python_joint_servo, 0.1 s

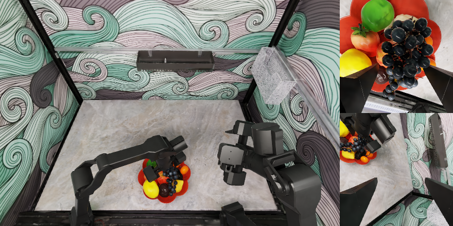R joints 16 51 94 -84 -5 -68, 164 -242 381, 70 29 -65, 71 -19 68, 86. L joints -60 112 95 -66 0 -91, 195 -45 107, 6 -11 -99, 50 -86 12, 81. Camera -128 -56 894, 65 0 -76, -1 -100 0
right.servo_j([0.280, 0.893, 1.646, -1.464, -0.091, -1.179])
right.gripper.move(0.086)
left.servo_j([-1.055, 1.952, 1.653, -1.146, 0.001, -1.589])
left.gripper.move(0.081)

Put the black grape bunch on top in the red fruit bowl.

right.gripper.move(0.085)
left.servo_j([-1.055, 1.950, 1.698, -1.193, 0.001, -1.591])
left.gripper.move(0.082)
